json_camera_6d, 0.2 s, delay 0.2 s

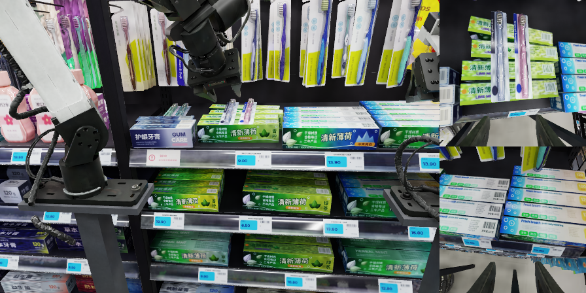R 364 -90 552, 4 29 96, 100 -3 -4, 42. L 13 -112 662, 31 47 83, 95 -17 -26, 50. Camera 281, -5 -92 -40
{"right": {"position": [0.364, -0.090, 0.552], "rotation": [-0.016, -0.956, 0.292, 0.999, -0.028, -0.038], "gripper": 0.042}, "left": {"position": [0.013, -0.112, 0.662], "rotation": [-0.017, -0.867, 0.497, 0.951, -0.169, -0.261], "gripper": 0.050}}

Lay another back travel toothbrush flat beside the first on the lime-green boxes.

{"right": {"position": [0.364, -0.090, 0.552], "rotation": [-0.016, -0.956, 0.292, 0.999, -0.029, -0.037], "gripper": 0.042}, "left": {"position": [-0.027, -0.105, 0.612], "rotation": [0.253, -0.904, 0.345, 0.919, 0.113, -0.377], "gripper": 0.050}}
